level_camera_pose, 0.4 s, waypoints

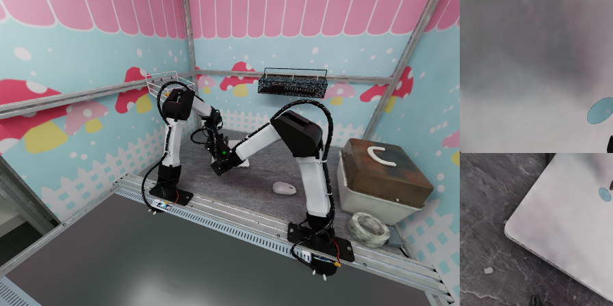R -46 493 660, -19 63 75, 80 -34 49, 0. L -62 521 856, 30 95 -3, 95 -30 6, 100. Camera 554, 0 54 84, 100 0 0
R489623415481563575580466549000 L485630464530595497595470506100

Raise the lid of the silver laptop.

R489623415481563575581466548000 L489612466547588502588453502100
